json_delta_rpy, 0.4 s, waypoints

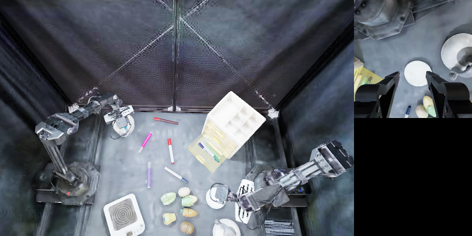R -82 -284 193, 11 -10 -99, -95 26 -13, 41. L 314 277 47, -23 -13 -96, 45 -89 2, 14. Camera -171 4 1134, 44 -2 -90, 2 -100 3

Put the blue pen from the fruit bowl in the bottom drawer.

{"right": {"position": {"x": 0.0, "y": 0.0, "z": -0.2}, "grip": 0.68}, "left": {"position": {"x": 2.3, "y": 1.9, "z": 17.7}, "rotation": {"roll": 0.0, "pitch": 0.6, "yaw": 0.1}, "grip": 0.00}}
